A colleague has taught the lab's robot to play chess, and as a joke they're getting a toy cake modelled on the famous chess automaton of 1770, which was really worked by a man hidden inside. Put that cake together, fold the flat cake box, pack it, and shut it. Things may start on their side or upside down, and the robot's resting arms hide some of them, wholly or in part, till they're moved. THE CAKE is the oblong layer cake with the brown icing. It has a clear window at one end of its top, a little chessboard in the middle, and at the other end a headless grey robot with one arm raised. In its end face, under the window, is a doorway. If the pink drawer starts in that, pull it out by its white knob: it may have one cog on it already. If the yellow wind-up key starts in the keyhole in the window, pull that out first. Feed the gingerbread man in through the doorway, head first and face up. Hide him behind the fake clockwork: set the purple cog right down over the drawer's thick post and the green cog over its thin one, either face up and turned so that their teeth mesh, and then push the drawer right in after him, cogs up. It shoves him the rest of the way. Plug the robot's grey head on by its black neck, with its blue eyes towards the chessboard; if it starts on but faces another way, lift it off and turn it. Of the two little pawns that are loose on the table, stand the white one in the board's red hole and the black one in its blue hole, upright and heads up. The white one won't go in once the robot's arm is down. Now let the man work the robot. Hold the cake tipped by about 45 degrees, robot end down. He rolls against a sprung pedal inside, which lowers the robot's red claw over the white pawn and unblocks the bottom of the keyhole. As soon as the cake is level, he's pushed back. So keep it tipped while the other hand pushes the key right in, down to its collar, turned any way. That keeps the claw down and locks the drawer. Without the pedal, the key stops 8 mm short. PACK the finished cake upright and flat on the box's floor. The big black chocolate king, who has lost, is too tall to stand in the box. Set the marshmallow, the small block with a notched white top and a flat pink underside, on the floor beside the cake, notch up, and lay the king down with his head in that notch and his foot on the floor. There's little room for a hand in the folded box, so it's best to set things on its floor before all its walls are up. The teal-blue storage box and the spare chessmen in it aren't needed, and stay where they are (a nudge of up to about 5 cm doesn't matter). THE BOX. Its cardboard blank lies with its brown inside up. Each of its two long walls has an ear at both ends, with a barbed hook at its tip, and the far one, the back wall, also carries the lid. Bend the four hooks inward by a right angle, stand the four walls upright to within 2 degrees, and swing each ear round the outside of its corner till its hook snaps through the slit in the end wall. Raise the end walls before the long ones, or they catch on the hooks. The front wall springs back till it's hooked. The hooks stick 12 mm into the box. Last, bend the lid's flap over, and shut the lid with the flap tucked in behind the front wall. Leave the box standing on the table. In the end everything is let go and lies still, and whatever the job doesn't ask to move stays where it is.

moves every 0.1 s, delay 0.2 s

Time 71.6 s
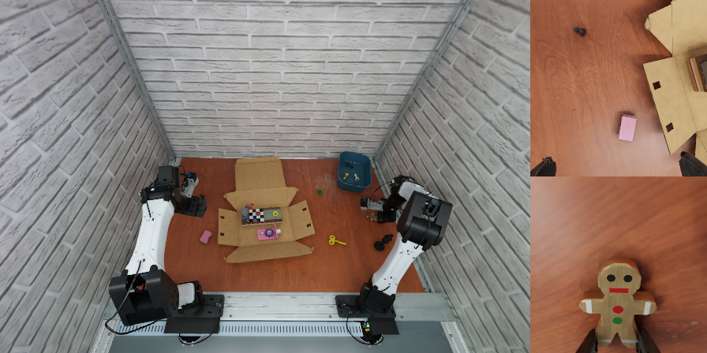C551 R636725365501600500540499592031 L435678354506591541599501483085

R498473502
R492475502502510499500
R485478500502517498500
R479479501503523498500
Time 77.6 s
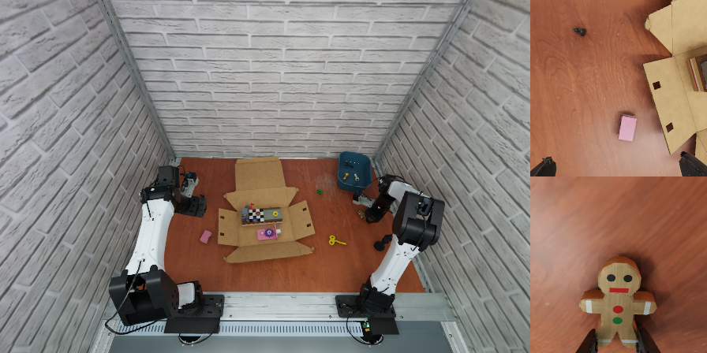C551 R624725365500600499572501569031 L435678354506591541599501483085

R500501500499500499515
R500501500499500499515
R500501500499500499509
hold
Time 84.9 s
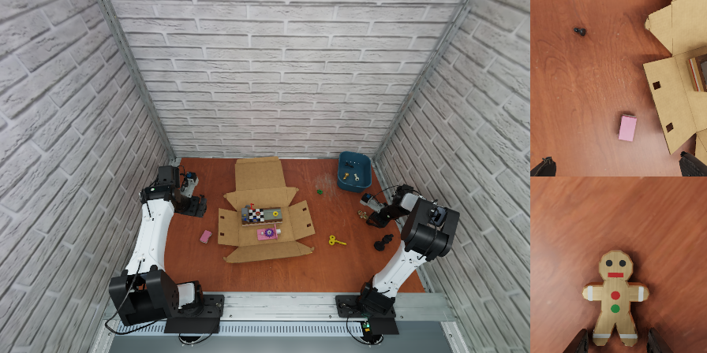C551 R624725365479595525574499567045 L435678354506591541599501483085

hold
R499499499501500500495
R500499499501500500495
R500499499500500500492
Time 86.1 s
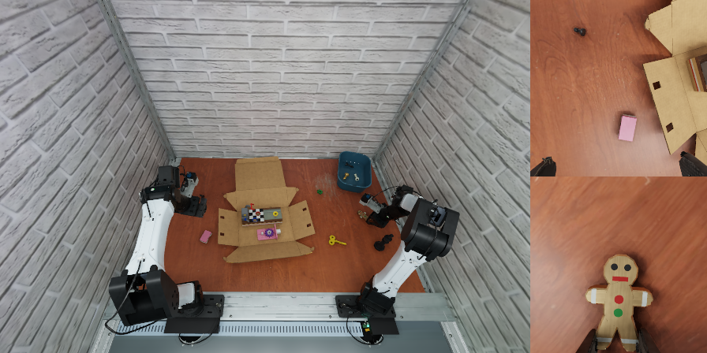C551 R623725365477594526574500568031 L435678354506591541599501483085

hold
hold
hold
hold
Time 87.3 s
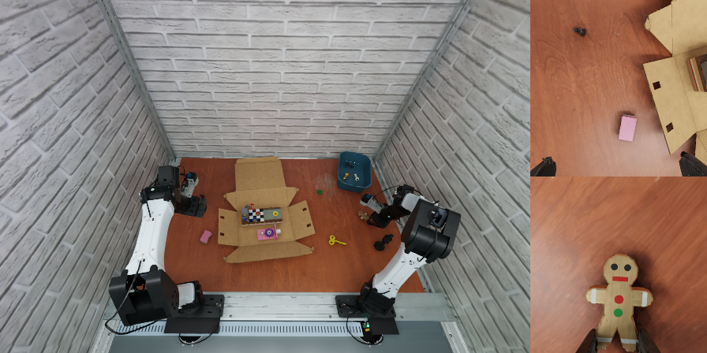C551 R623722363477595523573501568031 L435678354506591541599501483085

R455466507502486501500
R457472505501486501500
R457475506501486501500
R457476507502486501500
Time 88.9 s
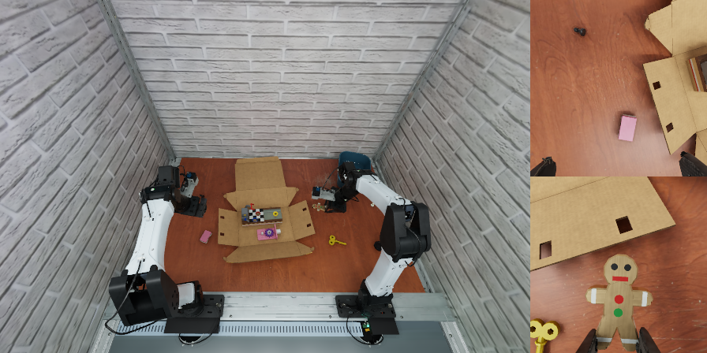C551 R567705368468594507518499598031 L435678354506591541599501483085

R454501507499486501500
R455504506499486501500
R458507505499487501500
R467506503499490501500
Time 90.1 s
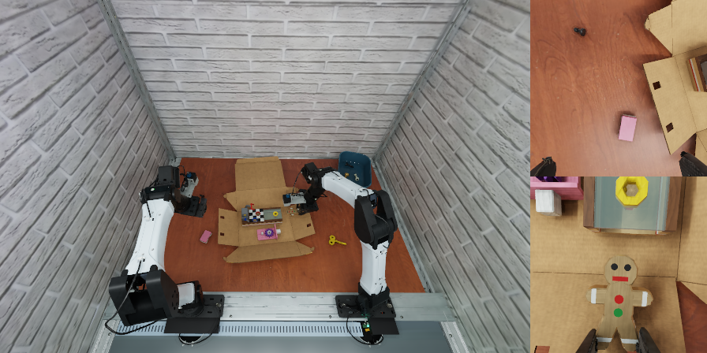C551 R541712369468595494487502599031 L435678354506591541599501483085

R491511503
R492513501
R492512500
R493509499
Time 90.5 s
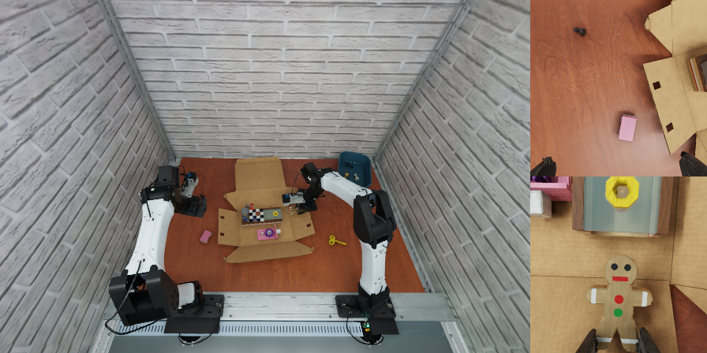C551 R540713371468595496487500599031 L435678354506591541599501483085

R493506500
R494505500
R494504500
R494504499
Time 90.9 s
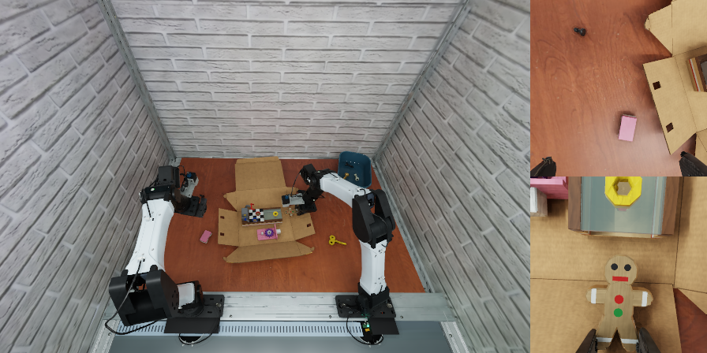C551 R540715370468595496486500599031 L435678354506591541599501483085

R494504499
R494504499
R494504499
R494504499
R494504499
R495503499
R496501500
R497498501
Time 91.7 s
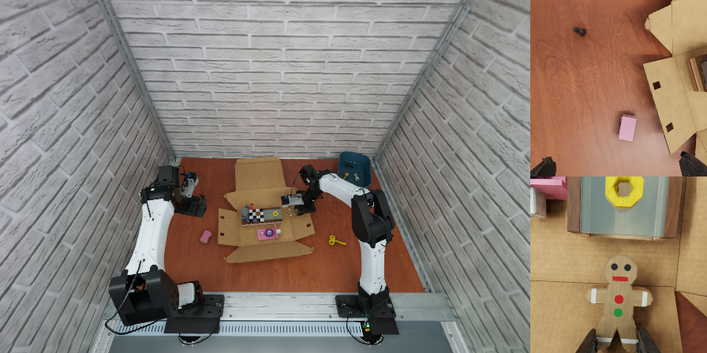C551 R539716370468595495486501599031 L435678354506591541599501483085

R497497502
R497498502
R497498502
R497497502
R497497502
R497497502
R497497502
R497497502
R497497502
R498498502
R498498502
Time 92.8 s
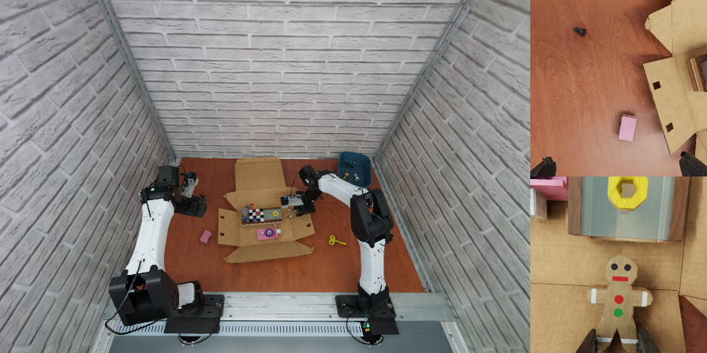C551 R539717370468594494485501599031 L435678354506591541599501483085

R499499501
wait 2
R499502501
R497506499501501499500
R496509498502501499500
R498508497
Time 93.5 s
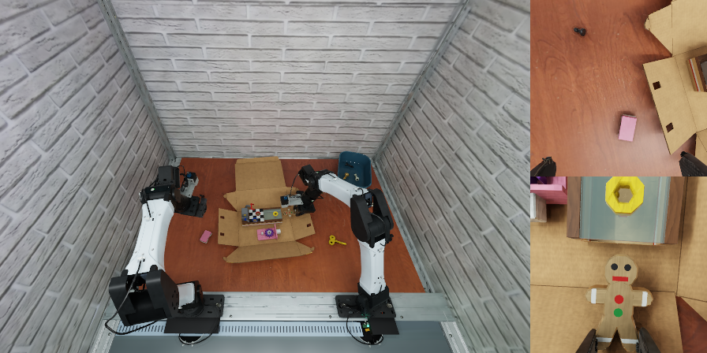C551 R538716370467594495486500599031 L435678354506591541599501483085

R502507497
R504504499
R505503499
R505503498
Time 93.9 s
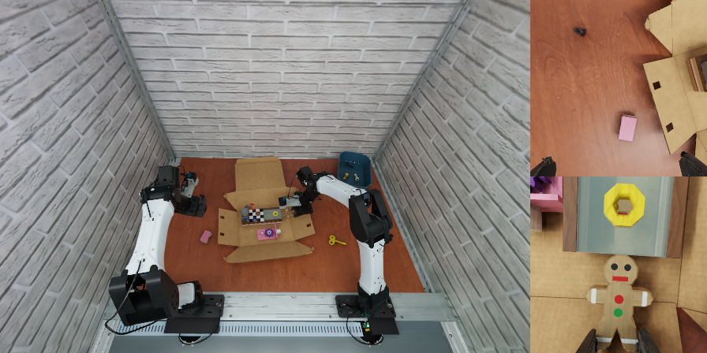C551 R536718370466594496486499599031 L435678354506591541599501483085

R505503498
R505503498
R506503498
R505503498
R505503498
R506504498
R505503498
R505503498
R505503497
R506503497
R506503498
R505503497
R505503498
R506503497
R506503497
R505503497
R505503498
R506503498
R505503497
R505503498
R506503497
R505503497
R506503498
R506503497
R505503497
R505503497
R506504497
R506503497
R505503497
R506503497
R506503497
R506503497
R506503497
R506503497
R505503498
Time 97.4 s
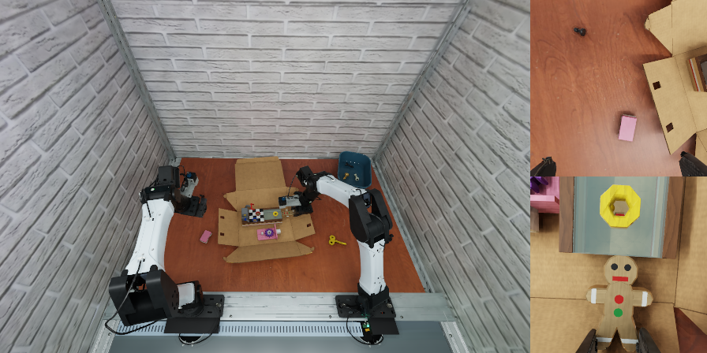C551 R536718370466594496486499599031 L435678354506591541599501483085

R504501500
R503499501
R502498501
R502498501
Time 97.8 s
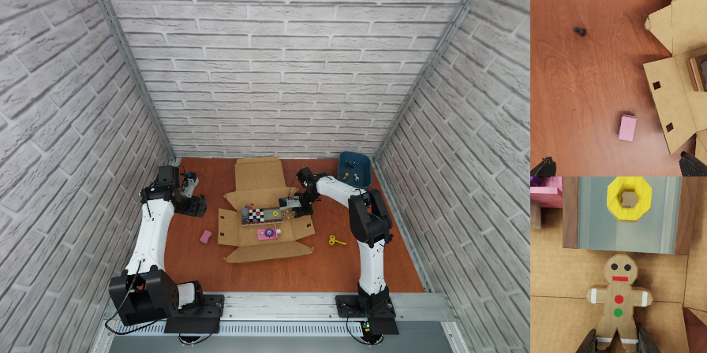C551 R537719369467594495486500599031 L435678354506591541599501483085

R502498501
R502498501
R502498501
R502498501
R501498501
R501497501
R501497501
R501497501
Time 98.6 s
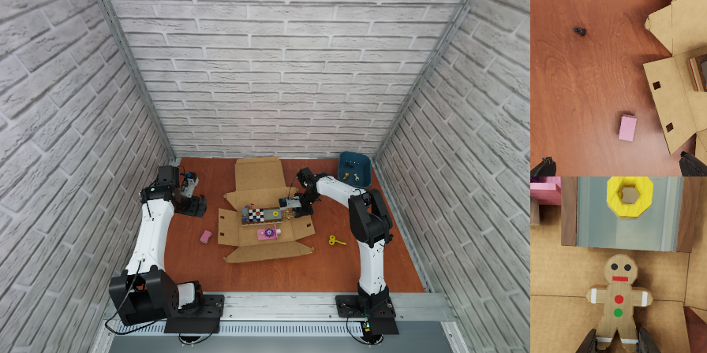C551 R537719369468595496486500599031 L435678354506591541599501483085

R500497501
R500497501
R500497501
R500497501
R498498501
R495499501
R492500500
R492500500
R489500500
R488501500
R487502500
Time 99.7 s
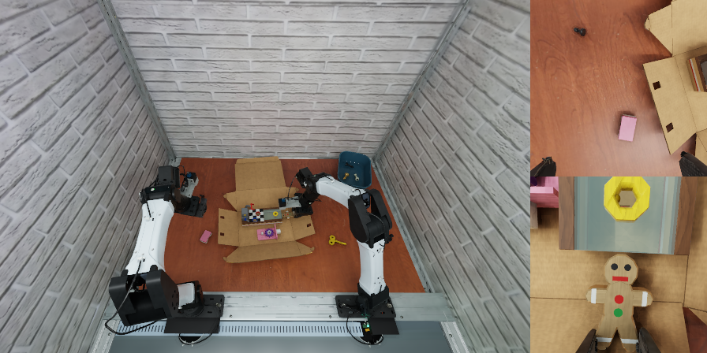C551 R536719369468595496487500599031 L435678354506591541599501483085

R489502501
R488503502
R488503502
R486504503
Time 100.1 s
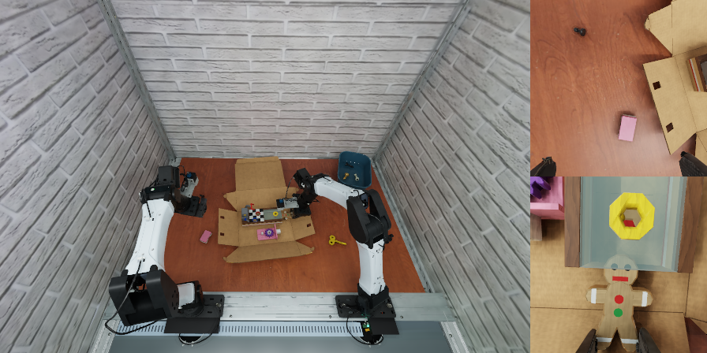C551 R534719369468595496487500599031 L435678354506591541599501483085

R487504503
R487504504
R487506503
R486507503
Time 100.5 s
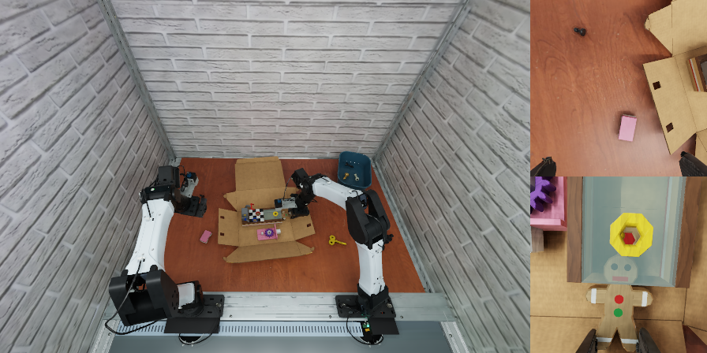C551 R532719368468595497487499599031 L435678354506591541599501483085

R488507502
R487506502
R487506502
R485506503
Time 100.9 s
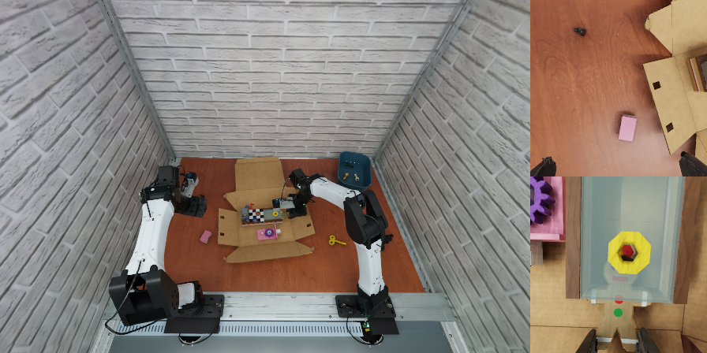C551 R530719368468595496487499599031 L435678354506591541599501483085

R487507502
R487507502
R488507502
R486507502
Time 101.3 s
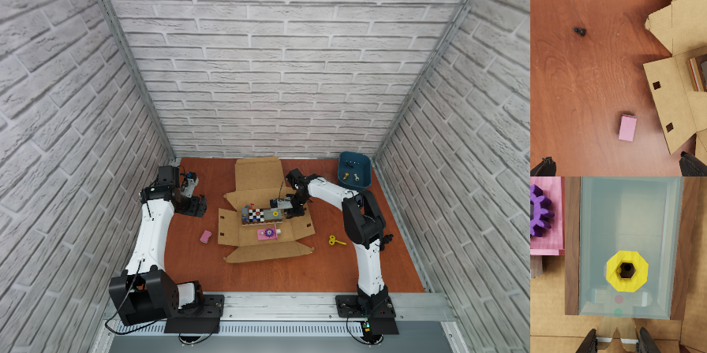C551 R527719368468595497487499599031 L435678354506591541599501483085

R487506502
R490506502
R493506503
R494506503
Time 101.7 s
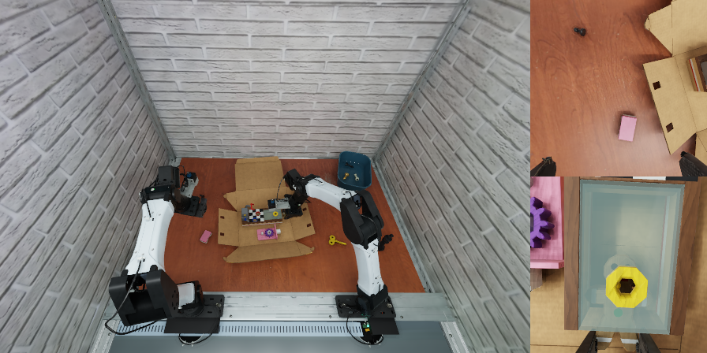C551 R525719368468595497487499599031 L435678354506591541599501483085

R494506503
R494506503
R494506503
R494506503
R495506501
R496504501
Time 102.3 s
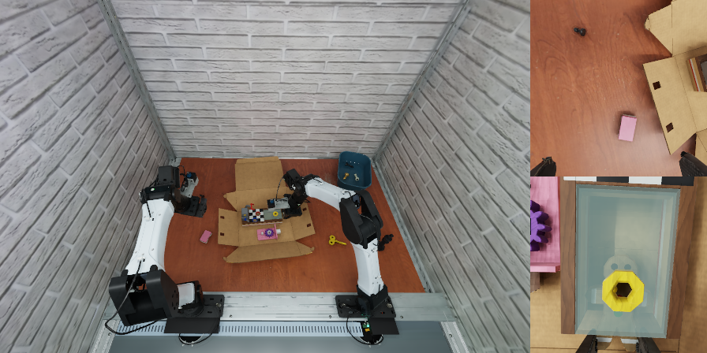C551 R525719368468595497487499599031 L435678354506591541599501483085

R496504501
R496504501
R496504501
R496504501
R496504501
R496503501
R497501501
hold
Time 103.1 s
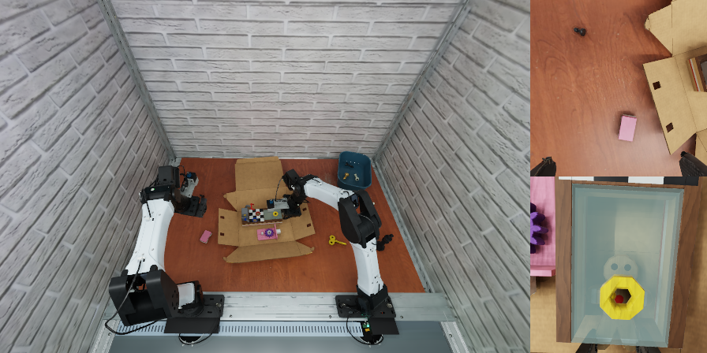C551 R524721368468595496487500599031 L435678354506591541599501483085

hold
R499500501500500501514
R499500501500500501511
R499500500500500501506
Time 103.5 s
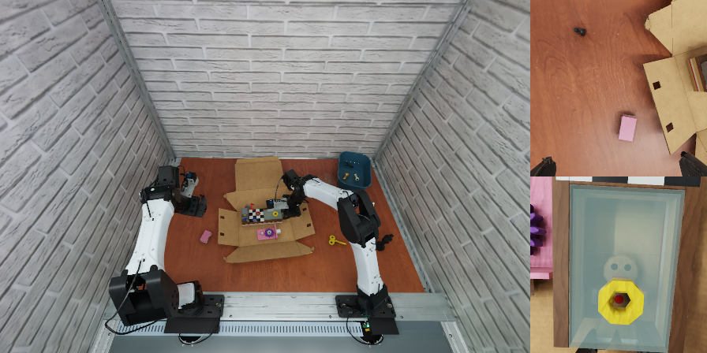C551 R524721368468595496487500599033 L435678354506591541599501483085

hold
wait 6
R504500500500501505500
R509500500500502510500
R514499500499502514500
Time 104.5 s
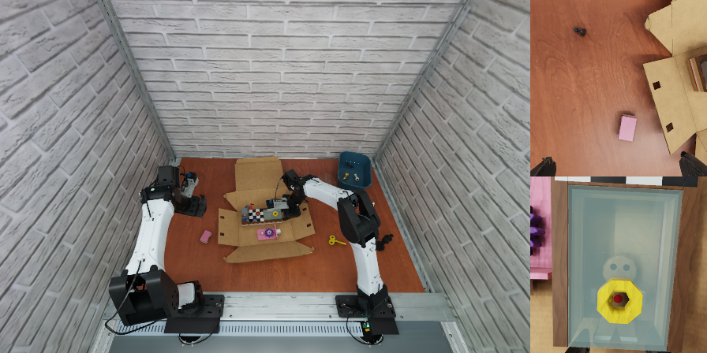C551 R524721369468595497487499599042 L435678354506591541599501483085

R516491502500502516500
R514486505502502514495
R510486503503500512495
R504486501503499509492
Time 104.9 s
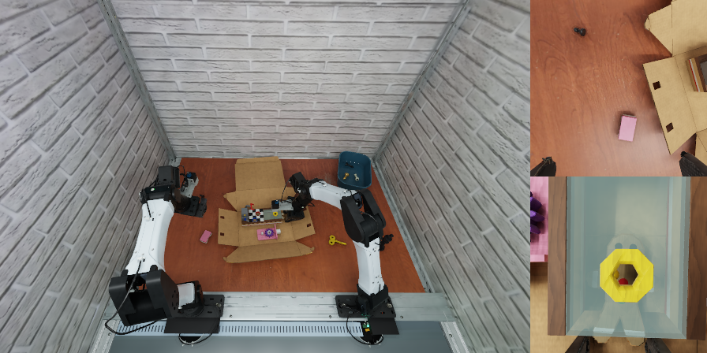C551 R527724368457590495491501600041 L435678354506591541599501483085

R501487500503498506492
R501488499502498503492
R503489499502499502492
R504489498502499501492
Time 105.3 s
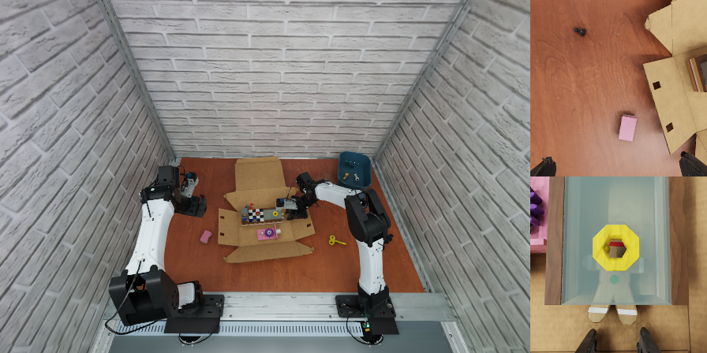C551 R528723369450586496492500600031 L435678354506591541599501483085

R504490499502499501492
R505490498501499500492
R505490498501500500492
R505490498501500500493
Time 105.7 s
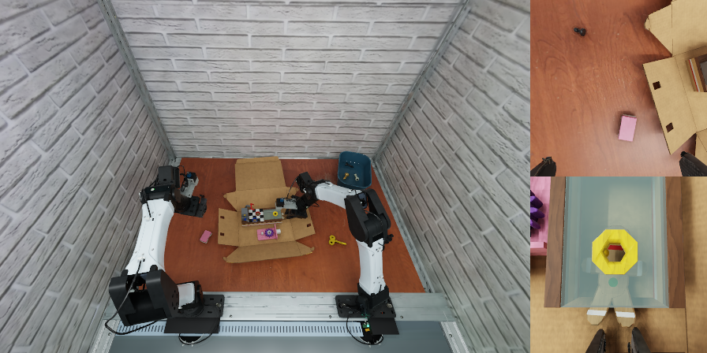C551 R528723369449586496491499600017 L435678354506591541599501483085

R505490498
R505490498
R506490498
R505491497
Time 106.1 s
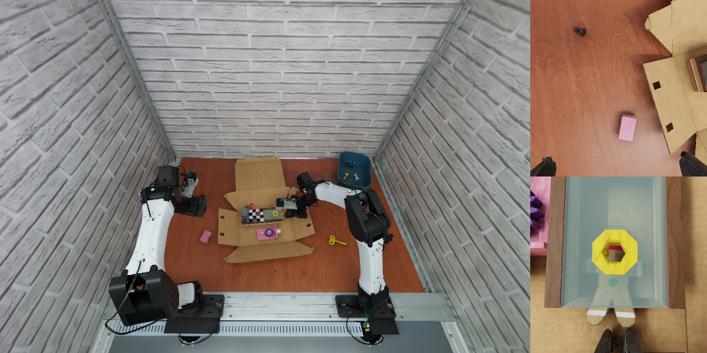C551 R528723369449586497491499600011 L435678354506591541599501483085

R504495497
R504499496
R504501496
R504501496
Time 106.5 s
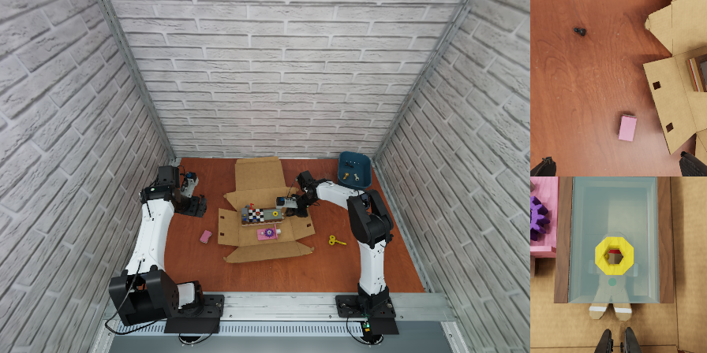C551 R528720370448586498491497600011 L435678354506591541599501483085

R504501496
R500501496
R497501496
R493501496
R491501497
R492501497
R491501498
R490501500
R490501500
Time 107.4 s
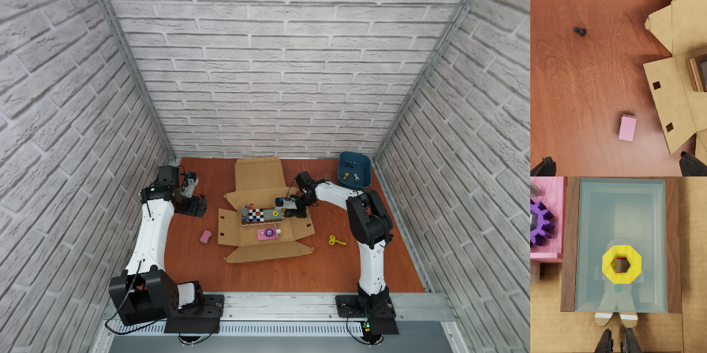C551 R527720368448586497490498600011 L435678354506591541599501483085

R488501501
R487502502
R488502503
R491503504
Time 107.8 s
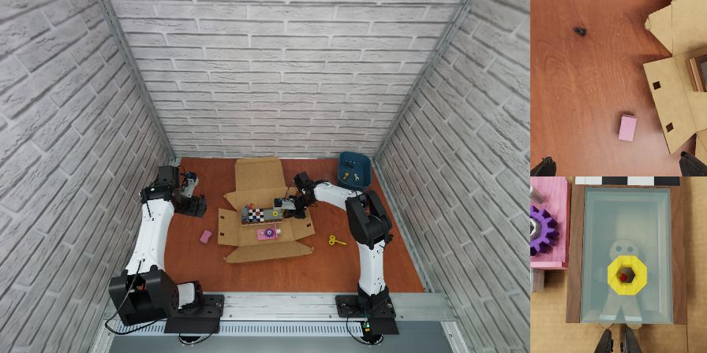C551 R525720368448586496490498600011 L435678354506591541599501483085

R494504504
R495505504
R495505504
R496505504
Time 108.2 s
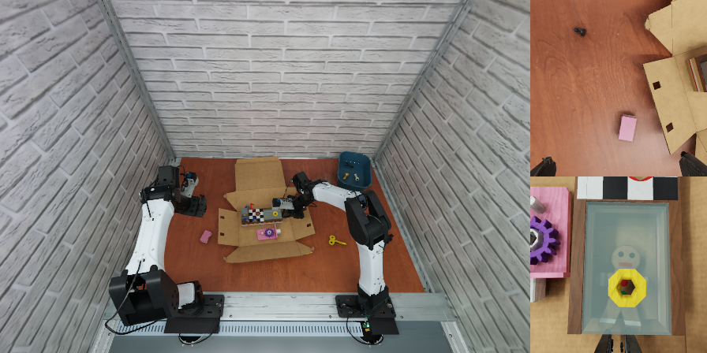C551 R524720367448585497490498600011 L435678354506591541599501483085

R495505504
R496505504
R496505504
R496505504
R495505504
R495505504
R496505503
R498506503
R499507503
R499507503
R498507503
R498507503
R499507503
R499507503
R499507503
R498507503
R498507503
R499507502
R499507501
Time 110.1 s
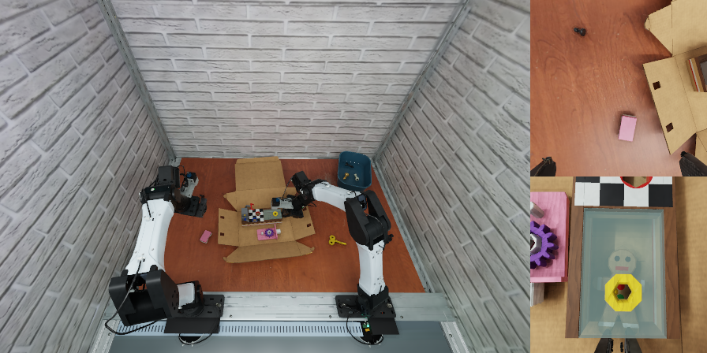C551 R523719368448585497491497600011 L435678354506591541599501483085

R499507501
R499507501
R499507501
R506503502
R512499502
R515489501
R517479500
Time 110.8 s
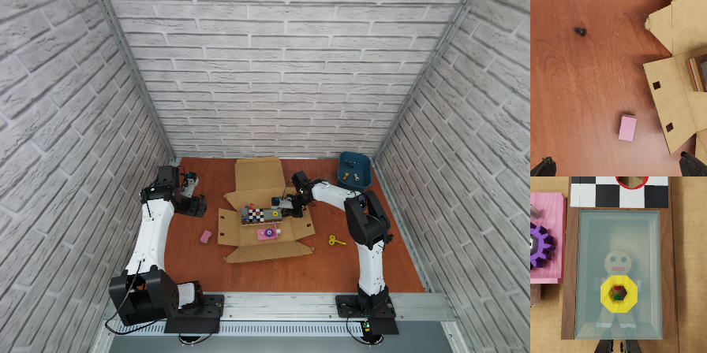C551 R523719368448585498491497600011 L435678354506591541599501483085

R520470504499503498500
R522463508500505498500
R529463514500512496510
R534466519499517495509
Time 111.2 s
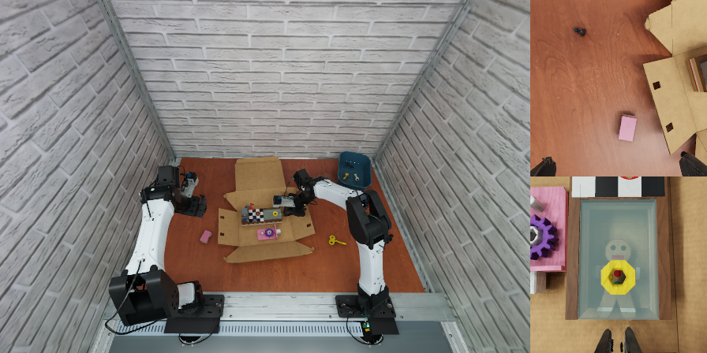C551 R526717369449586496492500600011 L435678354506591541599501483085

R539473522497522493513
R541479523496525492508
R541483522495526492512
R541487522495526491508
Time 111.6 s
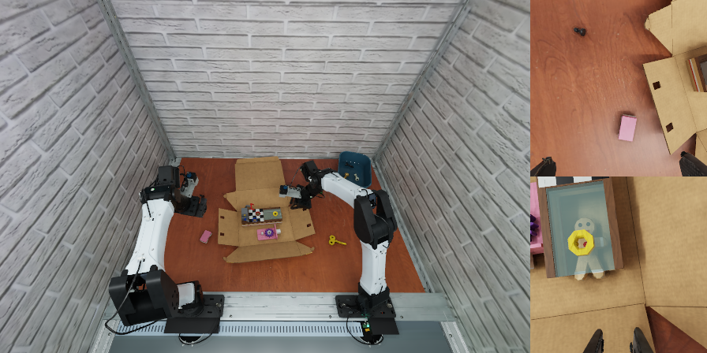C551 R534710376453588503508501600025 L435678354506591541599501483085

R541490522495526491512
R542495522494527491508
R542502521492527491506
R543506520491527491500
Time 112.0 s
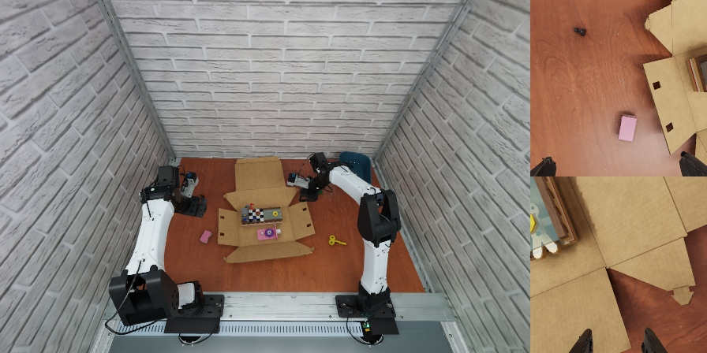C551 R545704385462591513533501595040 L435678354506591541599501483085

R543507520492527491500
R543506519492527491500
R542507520492527491500
R541508519493527491500
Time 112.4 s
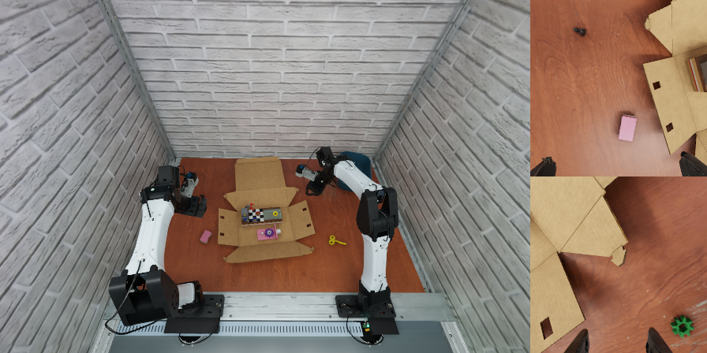C551 R555705393472595516556502583044 L435678354506591541599501483085

R532508510493520493500
R530509506493518493500
R527509506494516494500
R526509508495515494500
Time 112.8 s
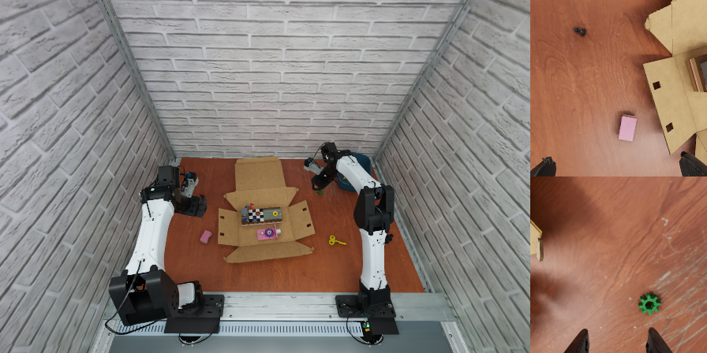C551 R565707401482597518573501568044 L435678354506591541599501483085

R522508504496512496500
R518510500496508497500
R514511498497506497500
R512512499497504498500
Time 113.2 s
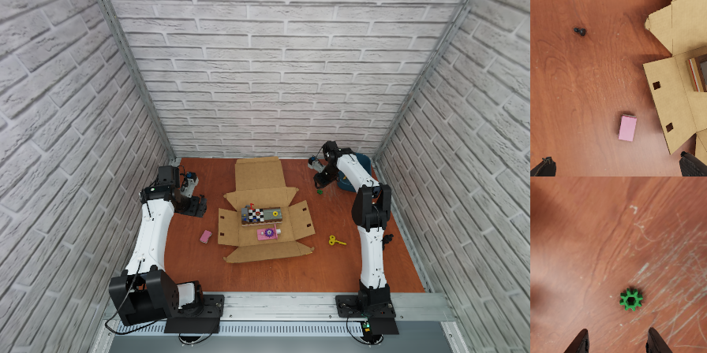C551 R570709404488598517581500559044 L435678354506591541599501483085

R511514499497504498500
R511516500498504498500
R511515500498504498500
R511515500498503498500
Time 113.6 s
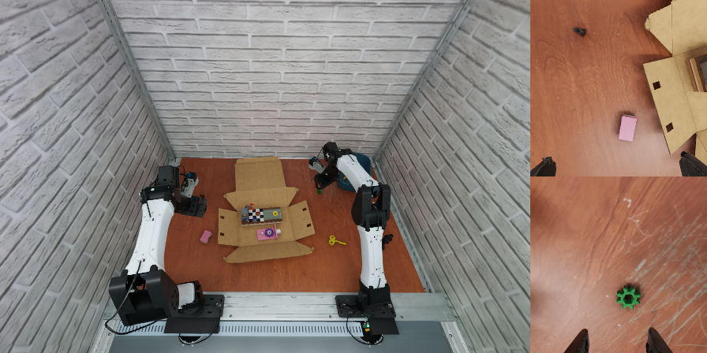C551 R571711404490598516583500556044 L435678354506591541599501483085

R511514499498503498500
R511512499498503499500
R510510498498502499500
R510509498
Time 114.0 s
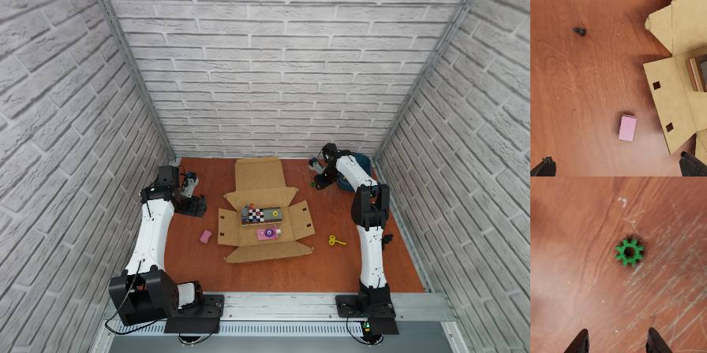C551 R571713405490598516583499555044 L435678354506591541599501483085

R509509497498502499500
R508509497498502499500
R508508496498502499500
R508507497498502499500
